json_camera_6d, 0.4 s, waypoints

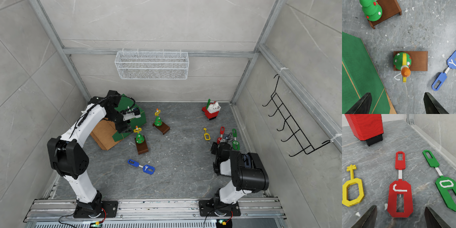R 317 190 945, 30 -34 89, 94 27 -21, 62. L -233 71 842, 36 48 80, 34 73 -60, 70. Camera 876, 2 -65 -76
{"right": {"position": [0.317, 0.190, 0.945], "rotation": [0.168, -0.900, -0.403, 0.939, 0.271, -0.213], "gripper": 0.062}, "left": {"position": [-0.233, 0.071, 0.842], "rotation": [0.866, -0.490, -0.098, 0.343, 0.726, -0.596], "gripper": 0.070}}

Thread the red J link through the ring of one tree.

{"right": {"position": [0.324, 0.189, 0.978], "rotation": [0.165, -0.891, -0.423, 0.938, 0.274, -0.211], "gripper": 0.063}, "left": {"position": [-0.233, 0.071, 0.842], "rotation": [0.867, -0.489, -0.098, 0.342, 0.726, -0.596], "gripper": 0.070}}
